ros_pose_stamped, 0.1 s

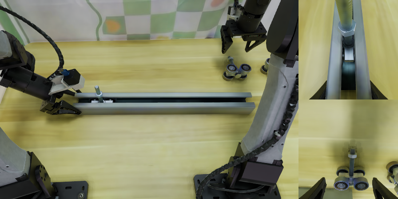R 402 -318 79, -1 -1 -100, 4 -100 1, 75. L 252 178 25, -3 -70 -71, -100 4 1, 55. Camera -87 -3 554, 54 -4 -84, -5 -100 2
right_pose: {position: {x: 0.4023, y: -0.3180, z: 0.0795}, orientation: {x: 1.000, y: 0.018, z: -0.007, w: 0.006}}
right_gripper: {position: 0.0752}
left_pose: {position: {x: 0.2522, y: 0.1783, z: 0.0250}, orientation: {x: 0.642, y: -0.665, z: 0.263, w: 0.277}}
left_gripper: {position: 0.0552}

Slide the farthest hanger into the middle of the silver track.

right_pose: {position: {x: 0.4037, y: -0.3194, z: 0.0742}, orientation: {x: 0.999, y: 0.010, z: -0.043, w: 0.012}}
right_gripper: {position: 0.0743}
left_pose: {position: {x: 0.2522, y: 0.1784, z: 0.0250}, orientation: {x: 0.641, y: -0.666, z: 0.264, w: 0.276}}
left_gripper: {position: 0.0134}
